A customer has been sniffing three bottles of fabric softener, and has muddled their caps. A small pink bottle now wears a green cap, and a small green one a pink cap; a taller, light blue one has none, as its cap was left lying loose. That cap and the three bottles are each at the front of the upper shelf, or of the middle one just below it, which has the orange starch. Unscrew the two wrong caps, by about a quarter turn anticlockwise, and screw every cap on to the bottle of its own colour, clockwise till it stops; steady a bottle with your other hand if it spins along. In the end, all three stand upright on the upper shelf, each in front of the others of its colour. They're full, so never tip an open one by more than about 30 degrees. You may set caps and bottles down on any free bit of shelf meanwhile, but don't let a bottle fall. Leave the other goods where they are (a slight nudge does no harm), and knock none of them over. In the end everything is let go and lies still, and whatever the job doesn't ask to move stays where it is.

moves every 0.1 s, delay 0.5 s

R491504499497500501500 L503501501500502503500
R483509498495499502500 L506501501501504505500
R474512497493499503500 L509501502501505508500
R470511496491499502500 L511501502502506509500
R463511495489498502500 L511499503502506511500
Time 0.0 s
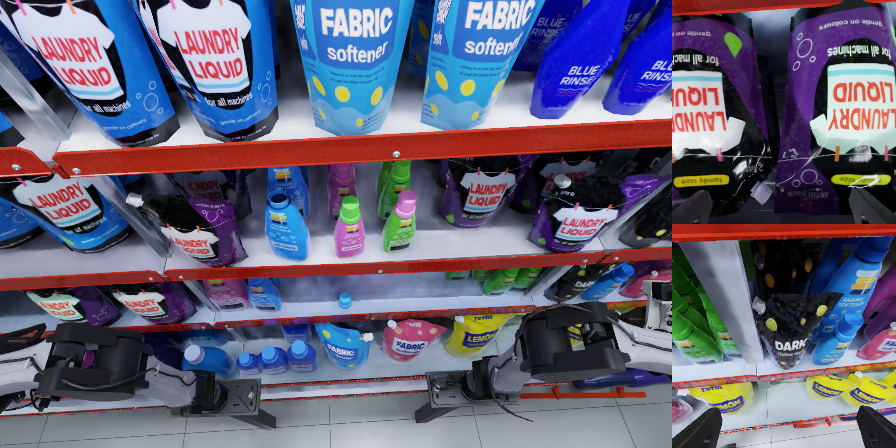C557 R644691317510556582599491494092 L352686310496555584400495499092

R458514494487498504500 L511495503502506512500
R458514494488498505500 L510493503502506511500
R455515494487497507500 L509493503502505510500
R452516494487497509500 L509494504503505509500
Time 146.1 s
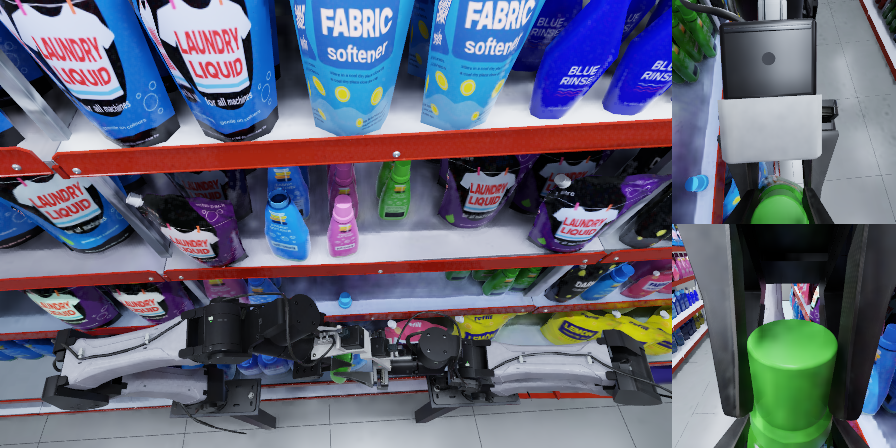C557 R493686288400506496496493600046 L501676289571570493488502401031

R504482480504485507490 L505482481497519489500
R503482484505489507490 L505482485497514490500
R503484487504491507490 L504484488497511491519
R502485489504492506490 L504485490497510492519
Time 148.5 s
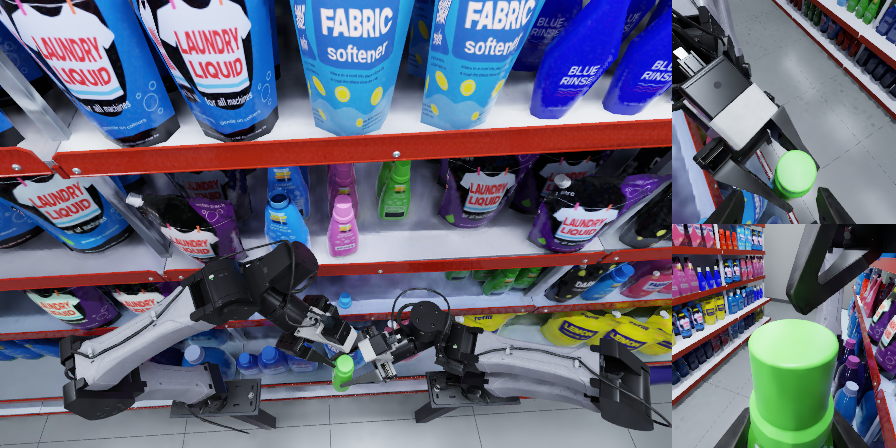C557 R494684282407505463463490592046 L497666289566566465451502413049

L495505498498500504500
L496505499499499503500
L497503499
L498502499
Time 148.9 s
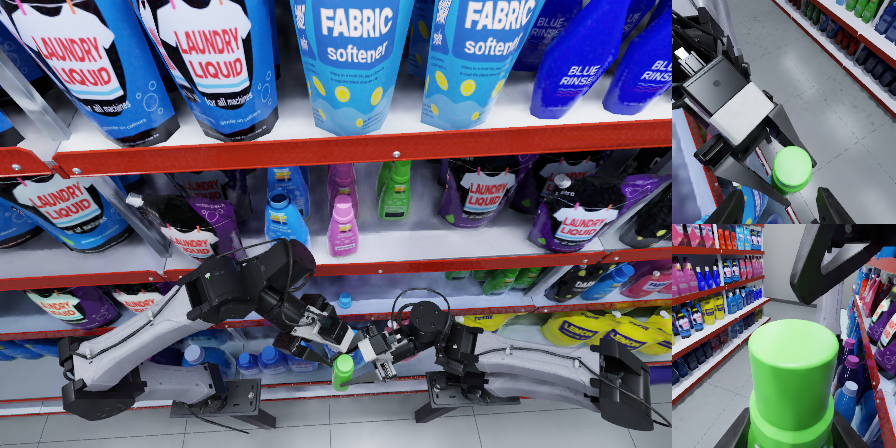C557 R494684282407505464464490593046 L496666289566566464451502413049

L498502500
L499502500
hold
hold
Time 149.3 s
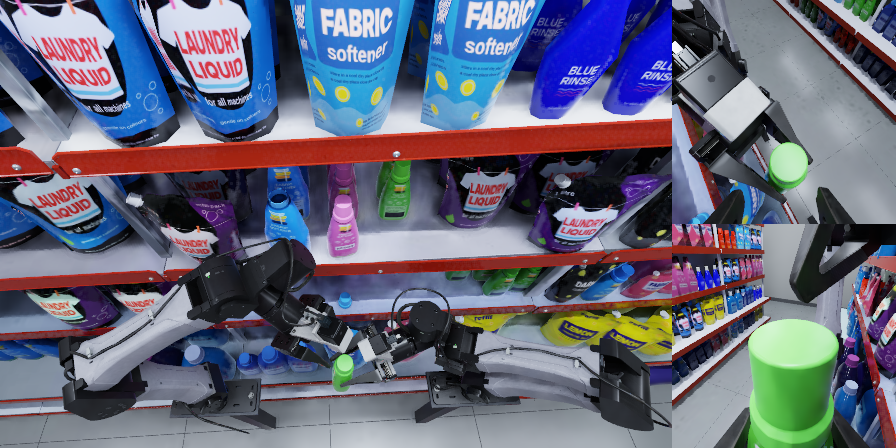C557 R494685282407506464464491593046 L495667289564567464451500413049

hold
hold
hold
hold
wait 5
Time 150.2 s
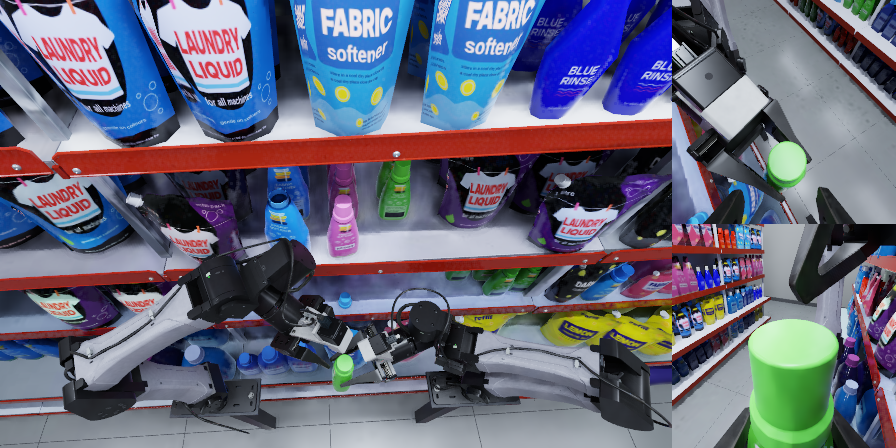C557 R494685282407506464463491593046 L495667289564568463451499413049

hold
hold
R502500499498502499490 L496504504500497500500
R504499499497504497490 L490508507501494501500
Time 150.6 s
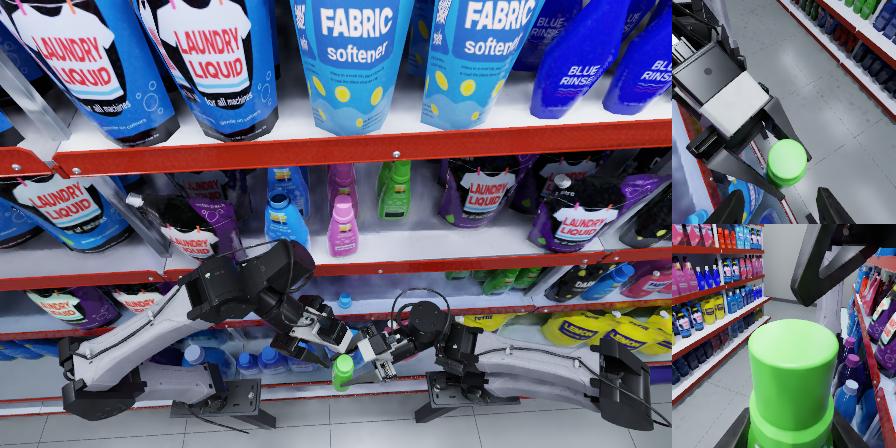C557 R494685282407506464464491593046 L494667289564568464451500413049

R507498499496506496490 L484514513502490501500
R511495498496508495490 L482516519504485501500
R515492500496511495490 L481522525505481501500
R517490502496514494490 L482525528505479501500
R513491504497512495490 L490518525505483500500
R516489508498515496490 L495519527505482500500
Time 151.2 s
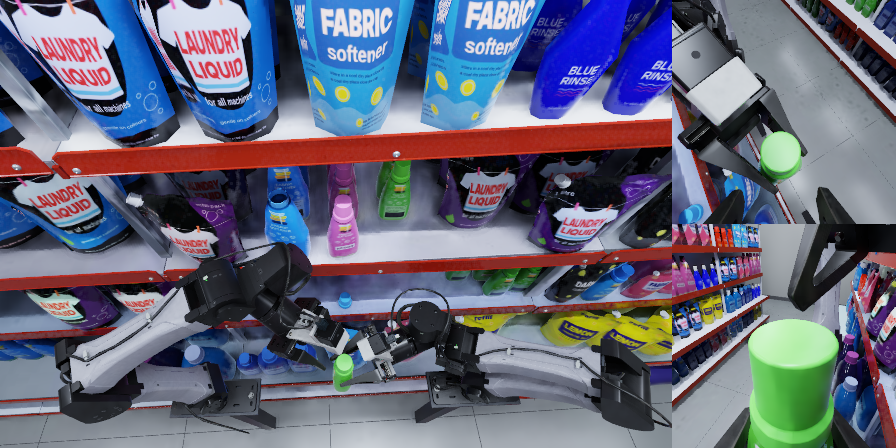C557 R495685282406507466466493594046 L491670289563570466455498411049

R519487512498519496490 L497522529505481499500
R518488510498517497490 L498520527504483499500
R519480516499519499490 L501521529505481499500
R518479523499522498490 L507522531506480498500
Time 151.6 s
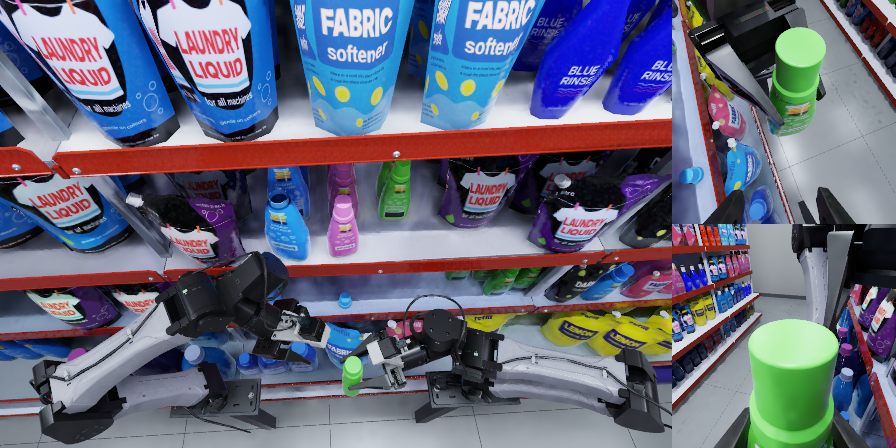C557 R500681281404509474473496596046 L482679294565573480472499404049

R514484522499520498490 L507520528505482498500
R515479524499521499490 L510521529505481497500
R515476529499523500490 L514520531506479496500
R514476527499521500490 L514518527506482496500
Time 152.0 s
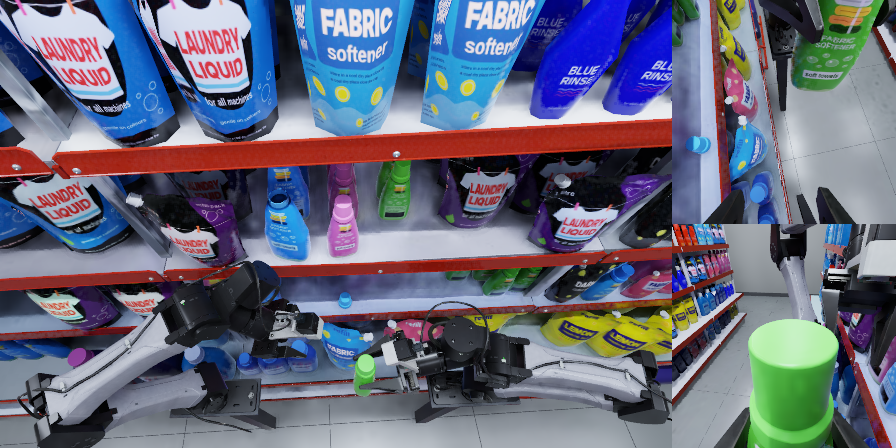C557 R505676282401510487486496599046 L479687299566575492487500401049

R515471529499523502490 L517519528506480495500
R515471532499524501490 L520519530506478494500
R513475528499522501490 L518516527506481494500
R512474532499524500490 L519517529506479494500
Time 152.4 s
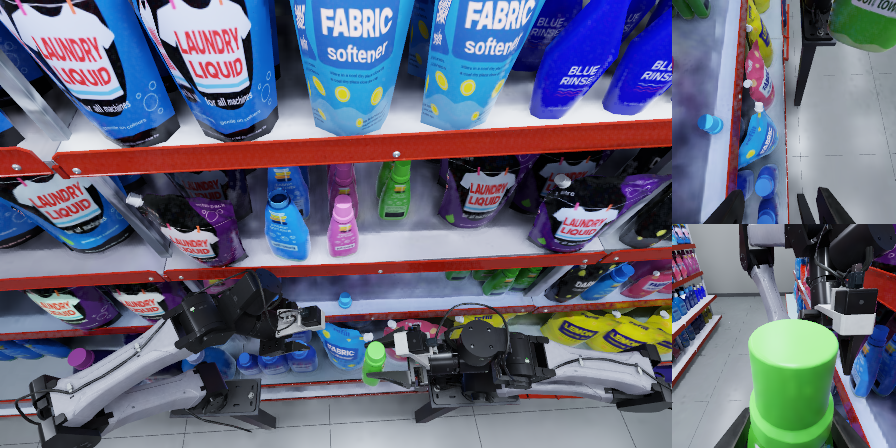C557 R509671287401513504504496600046 L479698305564577505506502400049

R512474533499525500490 L521517532506477494500
R510479528499522500490 L519513527505481494500
R513475530499523501490 L518513529505479494500
R515473531499525500490 L519512532507476492500
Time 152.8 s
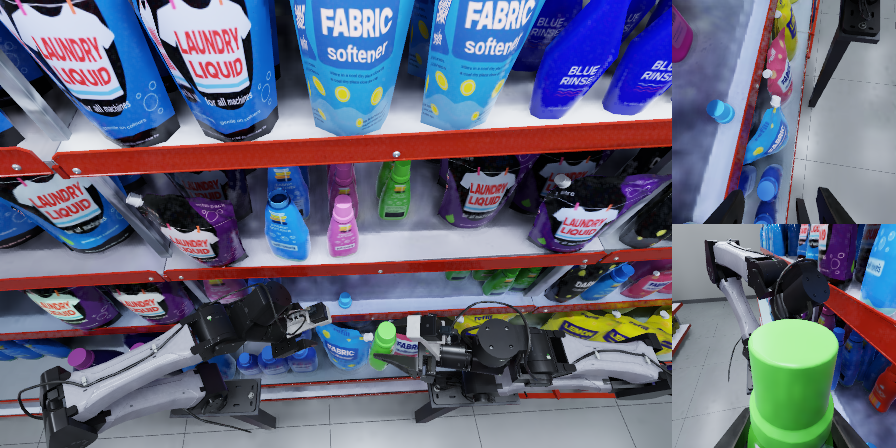C557 R513661295403511523523497597046 L481709309561577517523503403049

R512477526499521500490 L517509526506481493500
R513476526499523501490 L516511527506479493500
R515478528500525500490 L517508530507476491500
R517473531500529499490 L519513532507473490500
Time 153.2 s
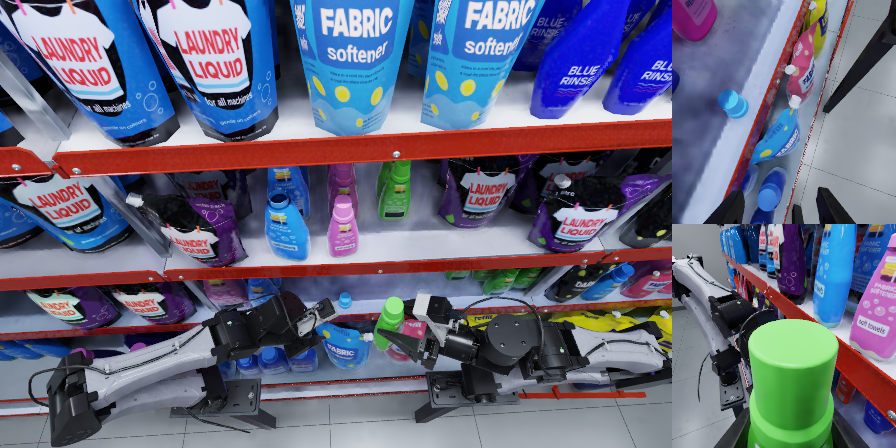C557 R515654302410512541541496591046 L484716315557577529540505408049

R519470532500531500490 L517516532507471490500
R520473531499532500490 L517512532508471489500
R521478530499532499490 L517508531508472488500
R521482529500532498490 L515505529509475487500
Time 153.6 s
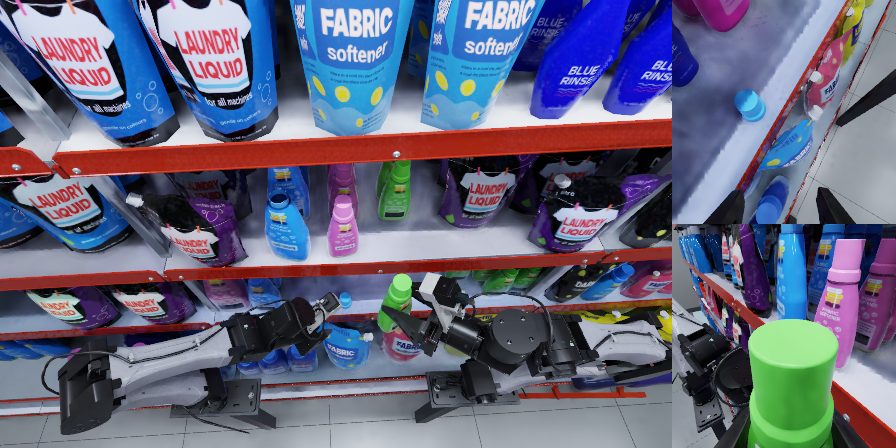C557 R518646309419511558558497581046 L487723320552575541557506418049

R521485529500532498490 L515503527509477487500
R520491527501530497490 L513497520508483489500
R521493527501529497490 L511493515507489492500
R516499527502521497490 L509488511506493493500
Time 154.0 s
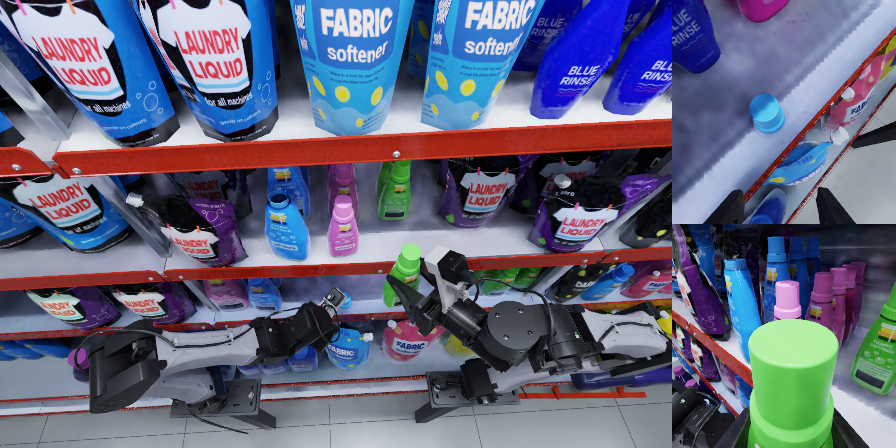C557 R521634317438511578578499562046 L491732326542572555575506434049

R512501528502513497490 L509489509505496495500
R506503530501507498490 L508491508505497497500
R498503529 L508492507505497497500
R492502527 L507493506504498498500
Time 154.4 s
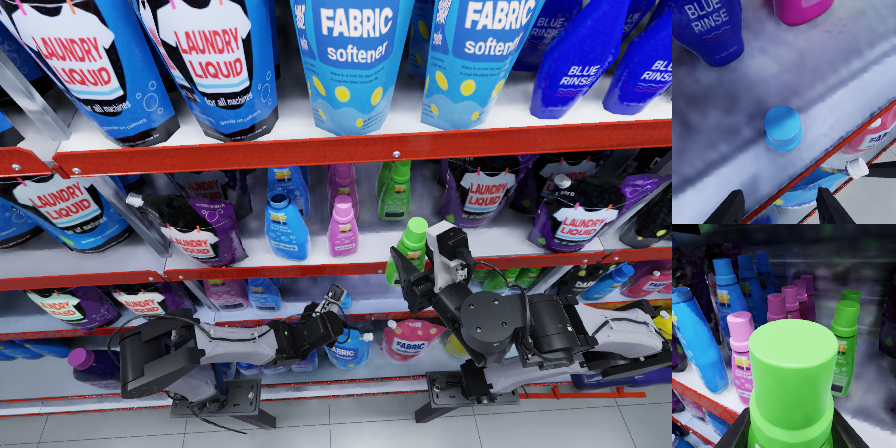C557 R523629325460512591592500540046 L492735330537568564585503447049

R487503525501496499490 L506494504503499498500
R485504522501495498490 L504495503
R483508521501495498490 L503498502
R484515514501495498490
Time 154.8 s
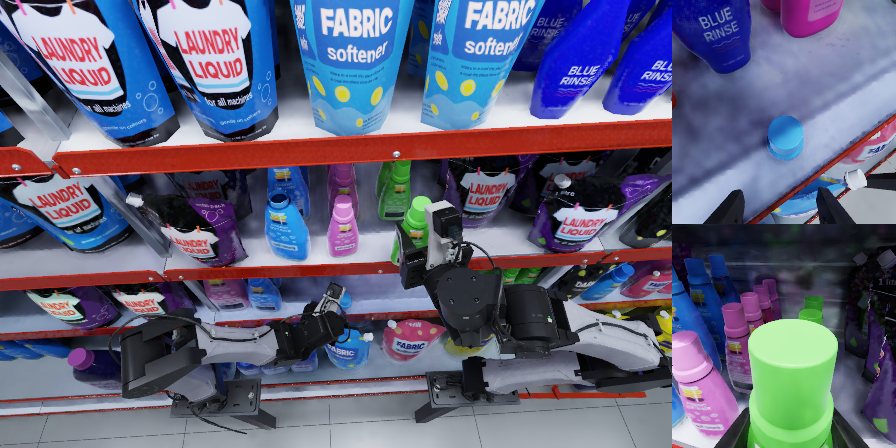C557 R527628335475512596597498525046 L493734332537565566587502450049

R486522508500495498490
R488524503500495498490
R494518501501497501490
R499512500502498502490
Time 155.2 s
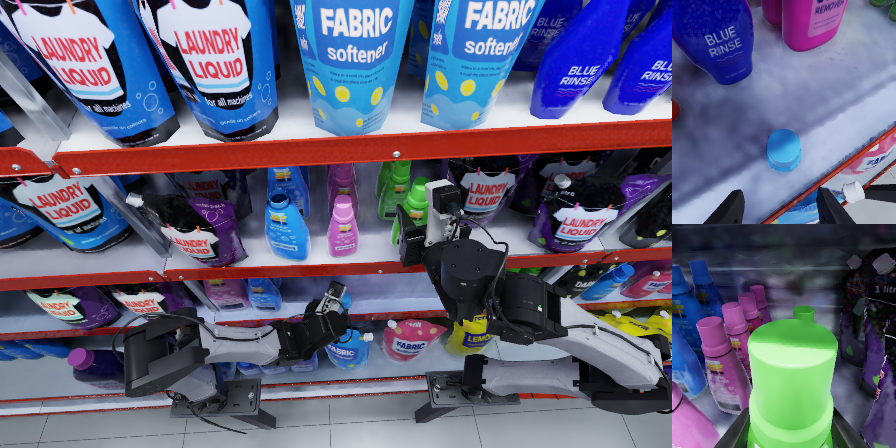C557 R527628343476512596597499524046 L495733333538562569587501451049

R503504500503499504490
R503502500503499504490
R503502500502499503490
R502505500502499502490
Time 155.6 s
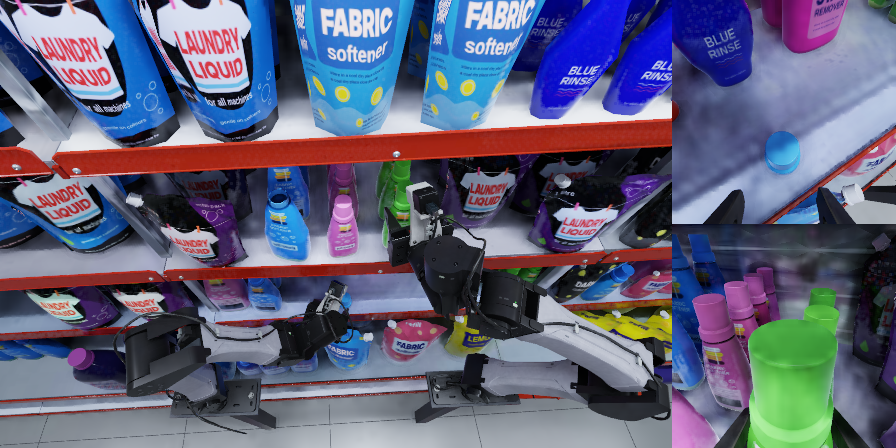C557 R522637345473515595596494528046 L495733333538562569587501451049

R502507500
R502508500
R503505500
R502505501
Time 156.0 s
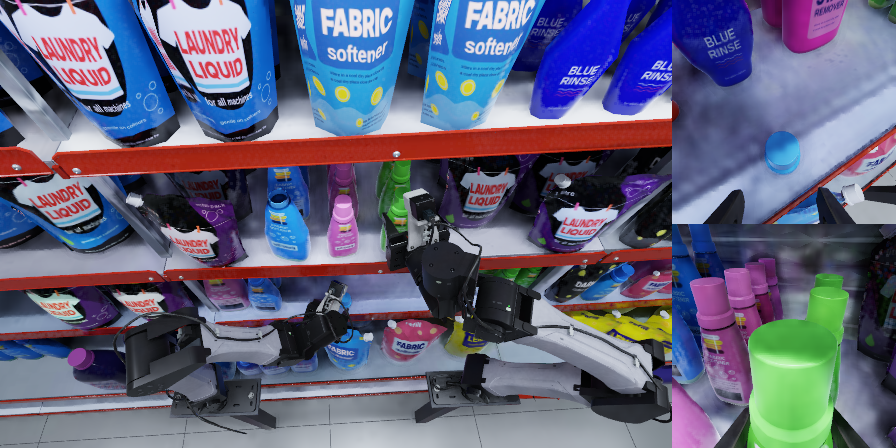C557 R522639345473514595596495528046 L495733333538562569587501451049

R501505501
R501505501
R501505500
R501505500
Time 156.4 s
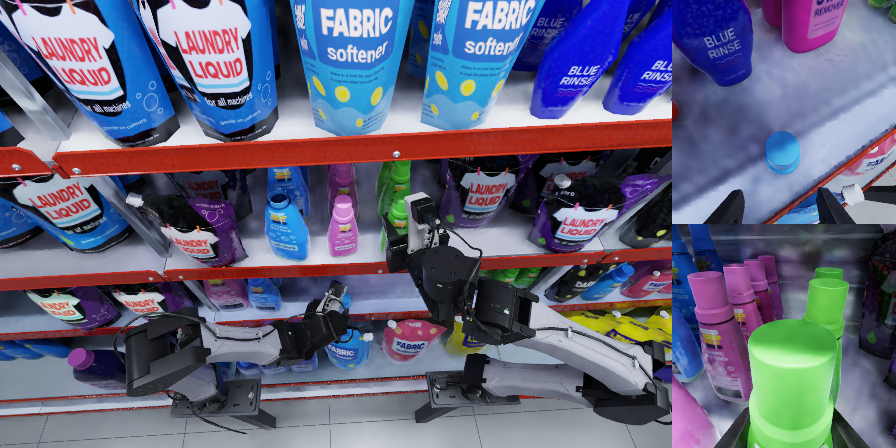C557 R523641345472513595596497528046 L495733333538562569587501451049

R500504500
R500504501
R500504501
R500504500
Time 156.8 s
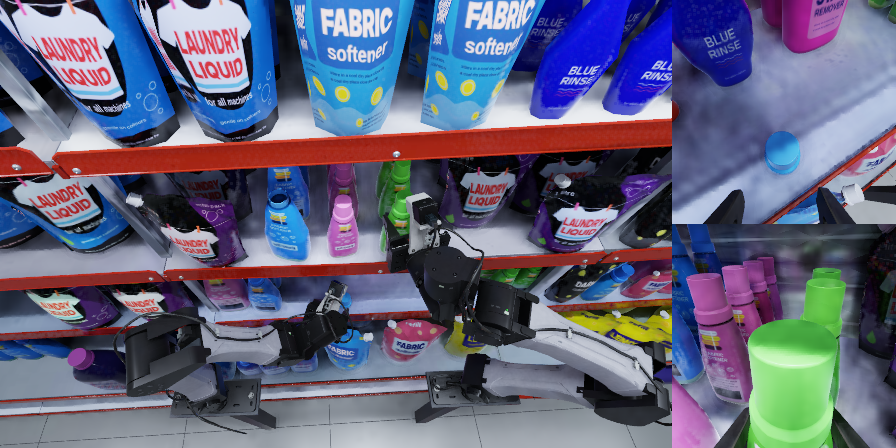C557 R523641345472512595596498528046 L495733333538562569587501451049

R500504500
R500504500
R500504500
R500504500
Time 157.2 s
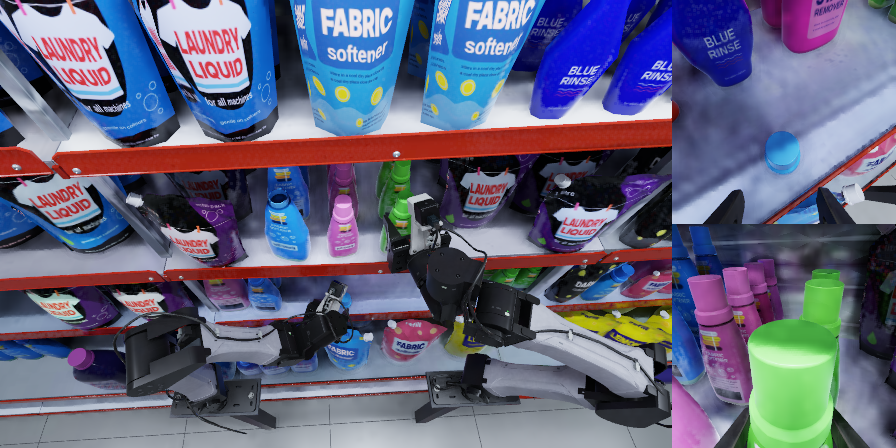C557 R523641345472511595596498529046 L495733333538562569587501451049

R500504500499500498540
R500504500499500498540
R500504500499501498535
hold
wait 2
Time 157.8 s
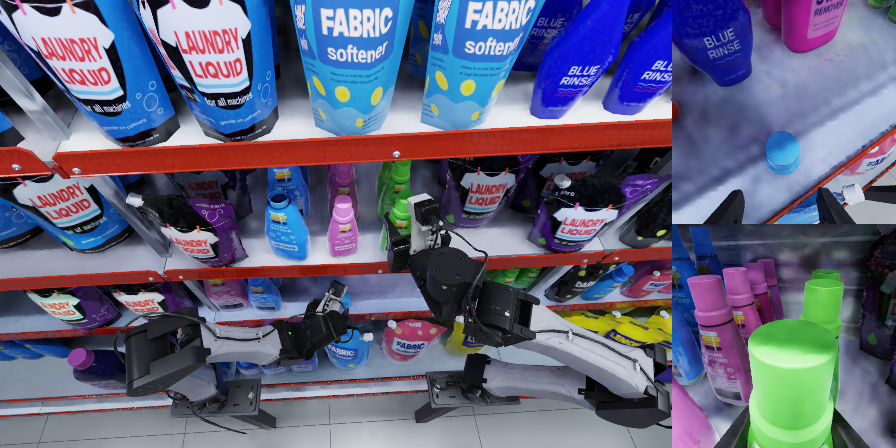C557 R523641345471511595596498529052 L495733333538562569587501451049

hold
R502497492
R505496484
R508494476
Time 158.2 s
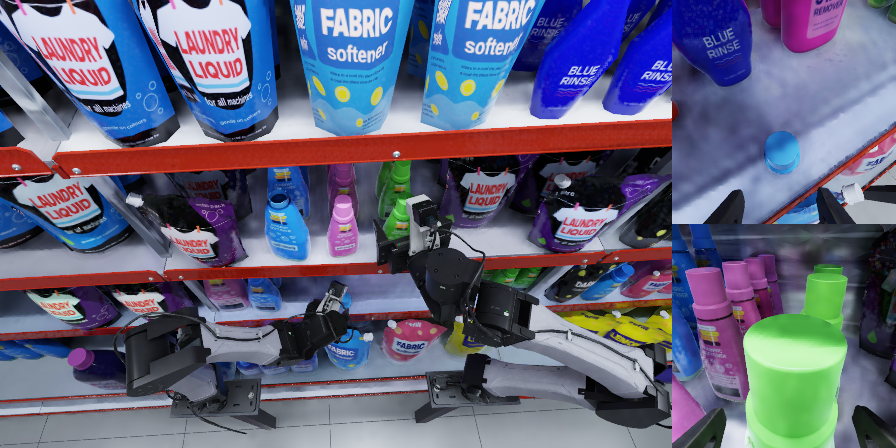C557 R523642345472512595596496529087 L495733333538562568587501451049

R514490473501502503500
R519486471501503505500
R521483469501504505500
R506481475502505505500
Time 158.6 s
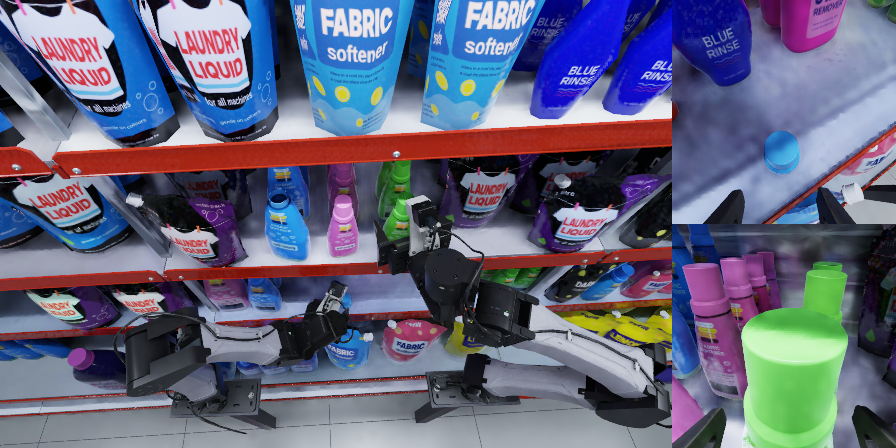C557 R522643344472513595595494529087 L495733333538562568587501451049

R491481482503506505500
R484485490503507504500
R470488493503506503500
R465485495503505505500
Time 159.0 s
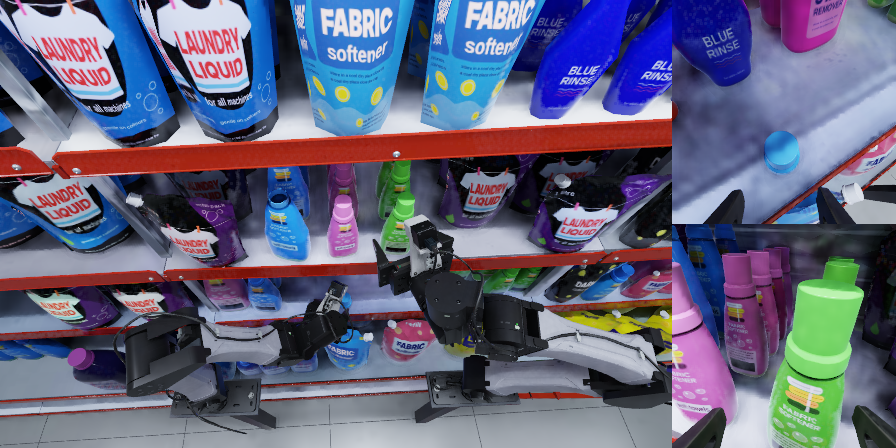C557 R523642333468513594594493533087 L495733333538562568587501451049

R466480497503504508500
R464478498504503508505
R464476498504502509505
R467477498504501509500
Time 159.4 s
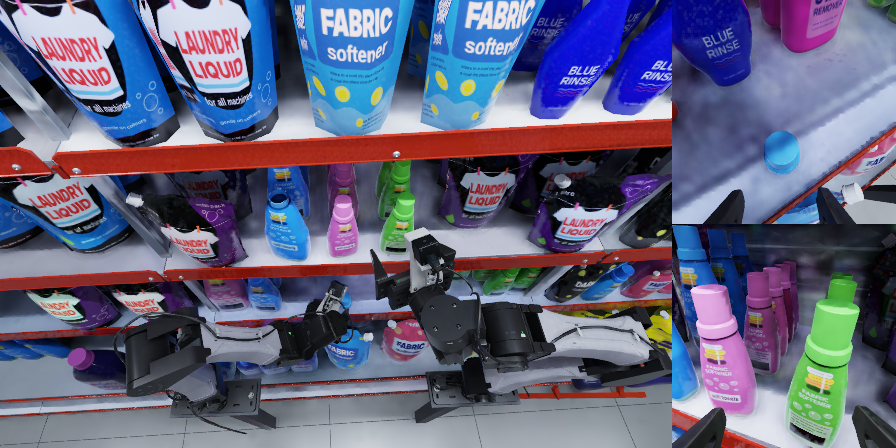C557 R517639328470510595595491531087 L495733333538562568587501451049

R464478497504501508500
R462478497504501508500
R466478497503501508500
R468481497503500507500
